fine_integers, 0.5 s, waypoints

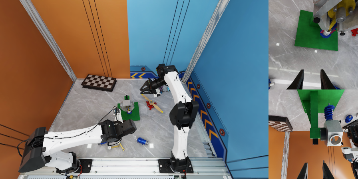R 397 -110 241, -6 80 -59, -100 -6 2, 27. L 215 19 129, 62 -6 -78, 14 -97 18, 31. Camera -54 -64 796, 64 1 -77, 0 -100 -1
39683,-10951,24059,-17175,16268,8860,2693,21469,1871,12885,28368,2924,9753,3100

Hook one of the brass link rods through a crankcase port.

39657,-10947,24121,-17139,16329,8865,2620,17298,3913,10836,29617,5583,3286,3198
